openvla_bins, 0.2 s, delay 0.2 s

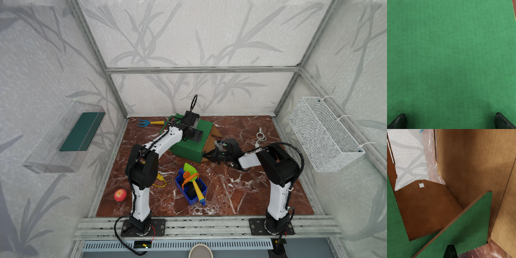R 66 159 943, -89 5 44, 35 69 64, 0. L 1 32 947, 25 12 96, 91 32 -27, 84. Camera 882, -1 -65 -76

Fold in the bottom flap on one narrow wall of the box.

127 127 128 128 129 128 0 128 128 128 128 128 128 231
